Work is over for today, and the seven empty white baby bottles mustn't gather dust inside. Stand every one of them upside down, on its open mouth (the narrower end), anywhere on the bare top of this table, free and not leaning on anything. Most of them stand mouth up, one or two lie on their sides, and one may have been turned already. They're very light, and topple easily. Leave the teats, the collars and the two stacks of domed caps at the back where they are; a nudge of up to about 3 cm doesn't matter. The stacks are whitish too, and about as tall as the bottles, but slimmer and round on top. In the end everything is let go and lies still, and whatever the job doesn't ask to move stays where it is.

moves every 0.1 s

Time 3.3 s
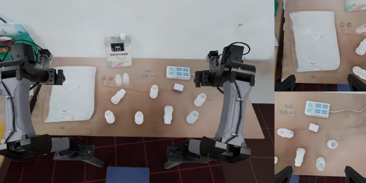C560 R577652350500588548600500500092 L399651353498587548600503499092

R497506500498501500495
R494511499495501501495
R486528499488503501492
R480542498482505502492
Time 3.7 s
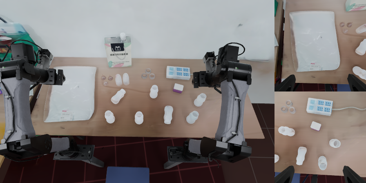C560 R573656350498590543600501502084 L399651353498587548600503499092

R473559496475508503492
R471567494471511502492
R470569491469513502493
R470569489469514501495
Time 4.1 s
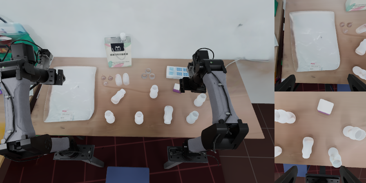C560 R561677349496599514600504498074 L399651353498587548600503499092

R470569488469514501500
R468568487469513501500
R471560488473512501500
R472553488476511501500
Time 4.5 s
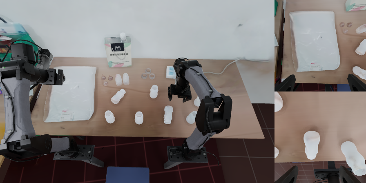C560 R552699346498599484599500489073 L399651353498587548600503499092

R478537489482510502500
R482526490486508502500
R489515490489507502500
R492509490491505501500
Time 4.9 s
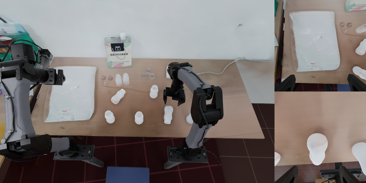C560 R548707346496596474599500483073 L399651353498587548600503499092

R495505489492504501500
R496503489493503501500
R496502489493502501500
R497502489493502501500
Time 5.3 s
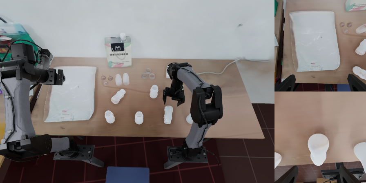C560 R547707346495596473598500482073 L399651353498587548600503499092

R497502489493502500500
R498501489494501500500
R499500490495501500500
R500499491496501500500
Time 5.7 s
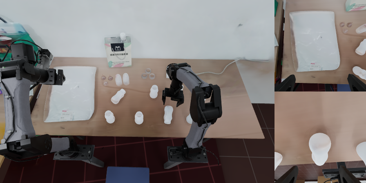C560 R546708345494596471598500480073 L399651353498587548600503499092

R501499492496500499500
R501499494
R501499496
hold
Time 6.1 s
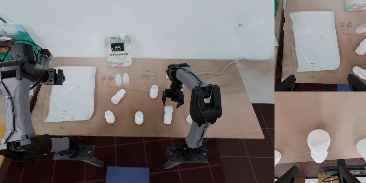C560 R546708343494595468598499480073 L399651353498587548600503499092

hold
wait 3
R500506501
R500511501
R500526501
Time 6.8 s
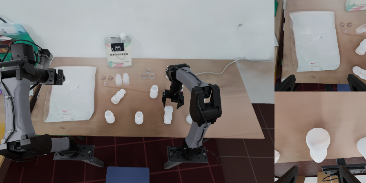C560 R546709341495594465598498480073 L399651353498587548600503499092

R499538504
R499544509505500501500
R498543514507500501500
R498532517509500501500
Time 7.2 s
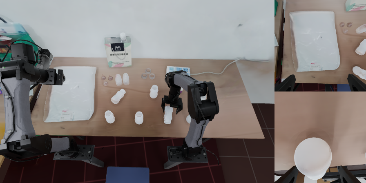C560 R547721338496592461598497481073 L399651353498587548600503499092

R497523518509500502500
R498513517508500501495
R498508515507500501495
R499505512506500501492
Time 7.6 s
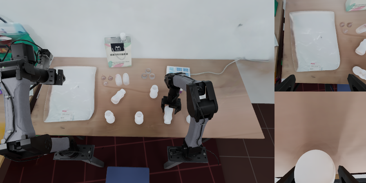C560 R546724340495593464598498480067 L399651353498587548600503499092

R499504511505500501492
R499504510505500501492
R499504509505500501492
R499503508504500501492
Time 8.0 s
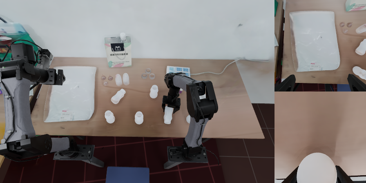C560 R546725342495594467598499480056 L399651353498587548600503499092

R500502505503500500492
R500501503502500500492
R500500503501500500492
R500500503501500500495
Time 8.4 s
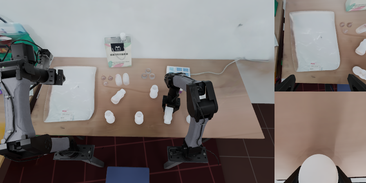C560 R546725342494594467598499480053 L399651353498587548600503499092

R500500503501500500495
R500495503501500500506 L500494500500503500495
R500490503 L500489500501505499495
R501475507503500501500 L509482503501511499492
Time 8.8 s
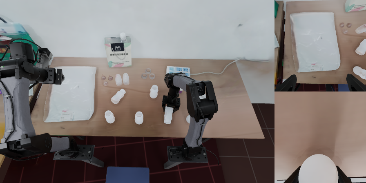C560 R546725342494594468598499480053 L399649354498587549600503497087

R502461511505501502500 L518480503501516498492
R507448525512502506500 L537490508501519497492
R513439534518502509500 L553503510500520496492
R523440547526503512500 L570517515499519496492
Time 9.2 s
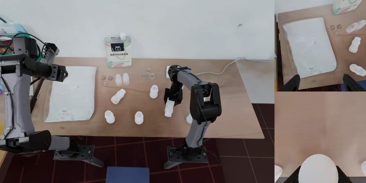C560 R548715353489598482597507477053 L410646357508586550598503479075

R528445556531502513500 L574527522500515496494
R533451561536500512500 L573531527501510497500
R535453569541498510500 L570530532504507497500
R541451572546496506500 L569529532505505497500
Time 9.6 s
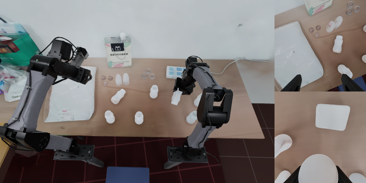C560 R560706368478597511594524475053 L436657361521587545591499459071

R546446574549495503500 L570529529506505497500
R553442570551494498500 L572529524506505497500
R558441565552494493500 L574529521506506497500
R562442554551493487500 L575530519506506497500
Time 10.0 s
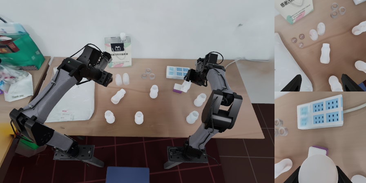C560 R579697386479585548593532485053 L460667366527586543585499448071

R564442546551493483500 L576531519506507496500
R566443537550493478500 L576532517506507496500
R568441531551493474500 L577532517506507496500
R559449525546493473500 L577532515506508496500
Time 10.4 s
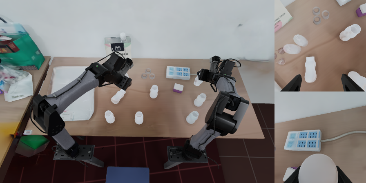C560 R600694393489565575597523494053 L484681368533586540578499437071

R551456520542493473500 L579530515506509495500
R532476518534493477500 L581525515507510494500
R520498516526494482500 L583522515508511493500
R510513514518495487500 L575520512507510494500
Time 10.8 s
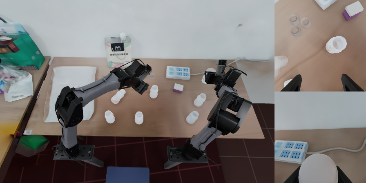C560 R610696396495547588600510500053 L508694370539584537569499428071

R506516512514495490500 L567519510506510494500
R506502511513496490500 L549513508505508495500
R506493510513497491500 L537507507505507496500
R506486509512497492500 L525501505504505497500
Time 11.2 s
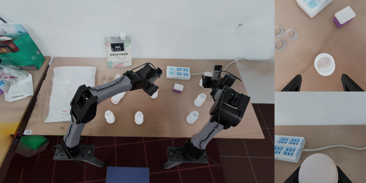C560 R610705397495544590600508502053 L520700372543583536565500424071

R505485507510497493500 L520498504503504497500
R505485506509498494500 L515498502503503497500
R504485505508498494500 L512500502502502498500
R504487504507498495500 L510501501502502498500
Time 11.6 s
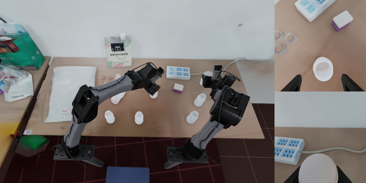C560 R611704397496541591600505502053 L522699373544582537563501423071

R504487504506498495500 L510502501
R504488504506498496500 L510502501
R503489504505498496500 L509502501
R502492503504498497500 L508502500
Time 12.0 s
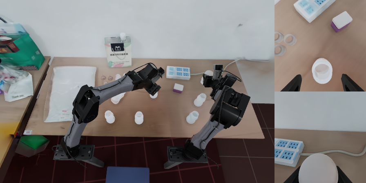C560 R611702398496537593600503504053 L524700373545581537563501422071

R501494502502499498500 L506500501
R501497502 L504497501
R501498501 L502497501
R501498501
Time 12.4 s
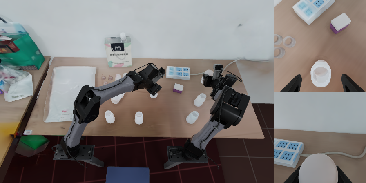C560 R611702398495536593600501505053 L525700373546580538562501422071

R501498501
R501498501
R501498501
R501498501
R501498501
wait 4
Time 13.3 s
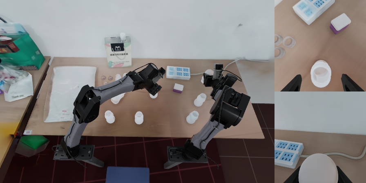C560 R612701399495536593600501505053 L525700373546580538562501422071

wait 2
R500508499 L500504501
R501515499500500499500 L501509502
R502521499 L502521503
R502525499501500498500 L502533503
R501519498 L500542502
